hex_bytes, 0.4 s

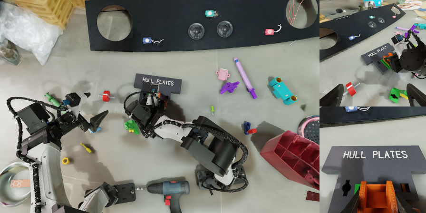R -22 776 298, 12 54 84, 99 0 -15, 44. L -226 606 206, 65 35 68, 73 -1 -69, 94. Camera 829, 0 95 31, 100 0 0

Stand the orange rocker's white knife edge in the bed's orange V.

7EA8097F57F77F87FD51D800800800800800800000
